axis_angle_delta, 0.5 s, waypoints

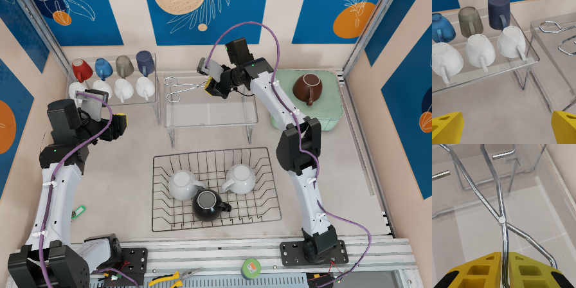R 519 3 186, 31 67 -68, 94 -32 12, 5. L 361 291 261, 83 -23 -51, -27 -96 1, 70. Camera -144 2 964, 49 -2 -87, -4 -100 0

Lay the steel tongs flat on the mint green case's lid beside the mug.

right position: 2.9 -9.3 8.3; rotation: 0.02 0.07 -1.00 35.1; gripper: 0.0
left position: 0.0 0.0 0.0; gripper: 7.0
